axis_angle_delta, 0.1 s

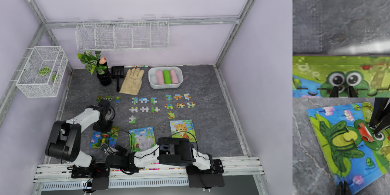R 107 204 18, 57 56 -60, 79 -57 22, 0. L 220 249 20, -3 1 -100, -18 -98 0, 12. Camera -144 12 970, 53 -1 -85, -3 -100 0

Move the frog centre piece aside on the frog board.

right position: -0.1 -0.1 -0.3; rotation: -0.96 0.23 0.18 0.9
left position: 0.1 0.0 1.2; rotation: -0.24 -0.97 -0.09 1.1; gripper: 0.0
